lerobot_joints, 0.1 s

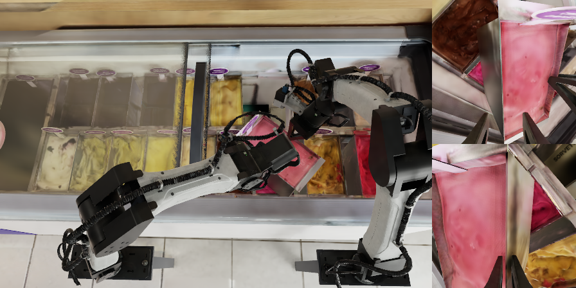R joints 11 123 83 -56 -27 -36, 343 -161 39, -18 43 -88, 67 -60 -43, 10. L joints -61 114 80 -34 -12 -108, 247 -73 86, 35 -23 -91, 67 -62 41, 37. Camera 1 3 891, 35 5 -94, 2 -100 -5
{"right_j1.pos": 11.3, "right_j2.pos": 123.0, "right_j3.pos": 82.6, "right_j4.pos": -55.5, "right_j5.pos": -27.4, "right_j6.pos": -35.5, "right_grip.pos": 11, "left_j1.pos": -61.4, "left_j2.pos": 114.2, "left_j3.pos": 80.1, "left_j4.pos": -34.0, "left_j5.pos": -11.6, "left_j6.pos": -107.5, "left_grip.pos": 39}

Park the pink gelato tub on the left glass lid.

{"right_j1.pos": 11.4, "right_j2.pos": 123.6, "right_j3.pos": 83.1, "right_j4.pos": -56.4, "right_j5.pos": -28.4, "right_j6.pos": -35.8, "right_grip.pos": 0, "left_j1.pos": -61.6, "left_j2.pos": 113.1, "left_j3.pos": 81.4, "left_j4.pos": -35.2, "left_j5.pos": -12.3, "left_j6.pos": -108.1, "left_grip.pos": 41}
